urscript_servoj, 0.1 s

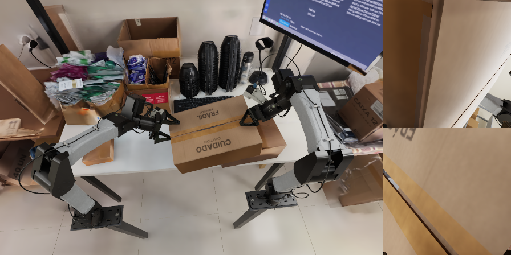R joints -1 82 91 -92 -37 -27, 247 -283 274, 11 60 -79, 51 -72 -47, 92. L joints -36 97 74 -21 52 -69, 269 19 223, -10 -90 -43, 22 -44 87, 92. Camera -179 -32 907, 55 -3 -83, -10 -99 -3
servoj([-0.0146, 1.4377, 1.5958, -1.5970, -0.6448, -0.4779]) # right
rq_move(0) # right
servoj([-0.6337, 1.6875, 1.2978, -0.3699, 0.8996, -1.2046]) # left
rq_move(0) # left

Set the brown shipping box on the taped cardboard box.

servoj([-0.0655, 1.4037, 1.5540, -1.6074, -0.8100, -0.5632]) # right
servoj([-0.7024, 1.7268, 1.4168, -0.4168, 0.9000, -1.2237]) # left
